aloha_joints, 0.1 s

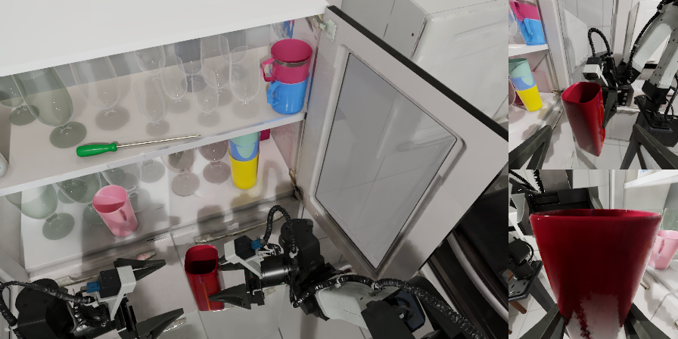R joints 11 82 23 42 -67 -10, 260 -30 155, 19 97 -12, 97 -20 -10, 58. L joints -6 69 31 25 77 14, 245 50 228, 12 -99 -5, -99 -12 0, 90. Camera -30 -9 866, 58 -20 -79, -33 -94 0
[-0.097, 1.213, 0.536, 0.429, 1.352, 0.240, 0.96, 0.189, 1.434, 0.404, 0.731, -1.171, -0.176, 0.61]

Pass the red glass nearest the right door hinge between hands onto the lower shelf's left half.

[-0.098, 1.208, 0.537, 0.409, 1.356, 0.246, 0.96, 0.201, 1.395, 0.434, 0.709, -1.252, -0.227, 0.54]
